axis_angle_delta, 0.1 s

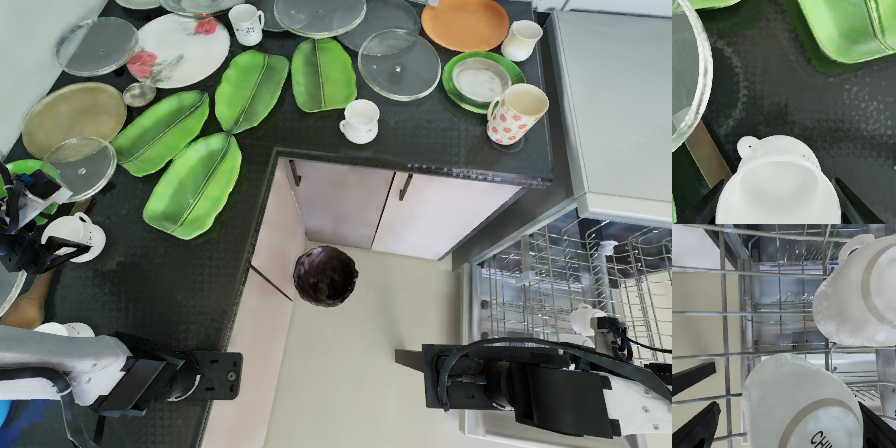R 50 -605 -295, 41 -7 -91, -17 -99 0, 91. L 219 481 53, 32 -28 -91, -63 -78 2, 74. Camera 54 -3 553, 36 2 -93, 2 -100 -1

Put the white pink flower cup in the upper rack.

right position: 0.4 -1.2 5.1; rotation: 0.52 0.85 -0.05 1.0; gripper: 9.2
left position: -0.1 0.1 1.9; rotation: 0.91 -0.42 0.01 0.5; gripper: 6.4
